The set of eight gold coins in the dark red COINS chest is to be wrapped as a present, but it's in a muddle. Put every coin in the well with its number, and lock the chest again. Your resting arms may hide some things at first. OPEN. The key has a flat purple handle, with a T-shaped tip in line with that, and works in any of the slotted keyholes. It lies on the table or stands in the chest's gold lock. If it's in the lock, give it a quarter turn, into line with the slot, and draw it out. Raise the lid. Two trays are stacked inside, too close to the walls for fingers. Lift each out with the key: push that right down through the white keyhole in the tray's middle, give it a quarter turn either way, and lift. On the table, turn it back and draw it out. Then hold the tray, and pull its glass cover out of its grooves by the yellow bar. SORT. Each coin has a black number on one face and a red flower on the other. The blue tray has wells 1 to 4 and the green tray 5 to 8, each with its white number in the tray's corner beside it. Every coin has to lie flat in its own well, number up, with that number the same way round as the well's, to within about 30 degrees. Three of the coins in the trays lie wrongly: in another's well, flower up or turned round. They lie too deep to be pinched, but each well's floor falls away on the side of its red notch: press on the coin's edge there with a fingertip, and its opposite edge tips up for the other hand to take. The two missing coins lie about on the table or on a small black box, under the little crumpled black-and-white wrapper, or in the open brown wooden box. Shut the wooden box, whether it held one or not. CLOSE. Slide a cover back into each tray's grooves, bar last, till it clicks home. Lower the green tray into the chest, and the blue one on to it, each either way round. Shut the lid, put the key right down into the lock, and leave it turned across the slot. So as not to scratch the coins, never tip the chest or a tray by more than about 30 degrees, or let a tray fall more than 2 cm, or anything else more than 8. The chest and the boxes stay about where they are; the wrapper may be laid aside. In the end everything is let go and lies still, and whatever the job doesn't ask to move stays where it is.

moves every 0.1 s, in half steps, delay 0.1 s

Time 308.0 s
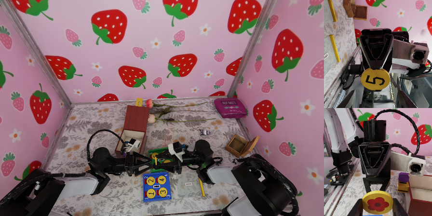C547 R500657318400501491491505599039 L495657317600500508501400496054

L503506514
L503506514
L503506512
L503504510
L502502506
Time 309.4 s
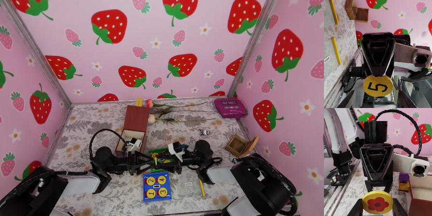C547 R500658318400501491491506599039 L497657318600501509501400496054

L516498503
L514500503
L508502503
L504502504
hold
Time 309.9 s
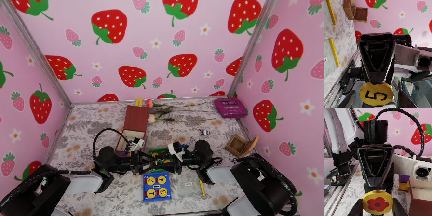C547 R500658318400501491491506599039 L499657319600501510501400496054

hold
L500500500498500502460
L500500500498500502460
L500500500498500500462
L500500500498500500462
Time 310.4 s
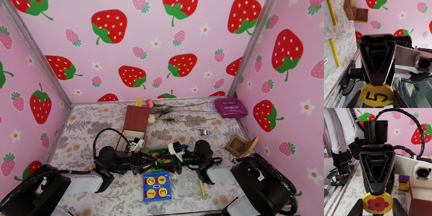C547 R500658318400501491491506599039 L499657319600501510501400496039

L500500500498500500462
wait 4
R500498500500500500516
R500498500500500500516
R500498500500500500515
hold
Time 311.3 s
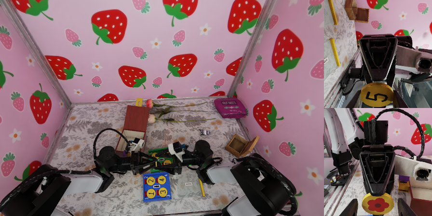C547 R500658318400501491491506599054 L499658319599502510502400498039

hold
hold
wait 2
R518498501 L484496499
R534498503 L470496496
R550498504 L474512500497500518490
